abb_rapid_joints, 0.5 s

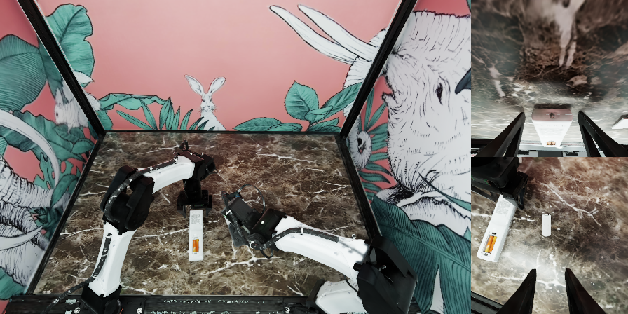R joints 53 78 49 -37 14 28, 215 -82 106, 43 18 -89, 38 -92 0, 39. L joints -31 131 98 -70 7 -37, 313 84 15, -25 0 -97, 10 -100 -2, 74. Camera -122 -56 882, 63 0 -77, 0 -100 1
T_ROB_R: MoveAbsJ [52.9,78.0,49.4,-36.8,13.7,27.7], vmax, fine, tool0;
T_ROB_R: g_MoveTo 39.1;
T_ROB_L: MoveAbsJ [-31.1,130.5,98.3,-69.6,7.1,-36.5], vmax, fine, tool0;
T_ROB_L: g_MoveTo 73.7;

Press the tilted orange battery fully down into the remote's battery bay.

T_ROB_R: g_MoveTo 40.0;
T_ROB_L: MoveAbsJ [-30.7,115.1,92.3,-69.7,6.9,-36.7], vmax, fine, tool0;
T_ROB_L: g_MoveTo 73.9;
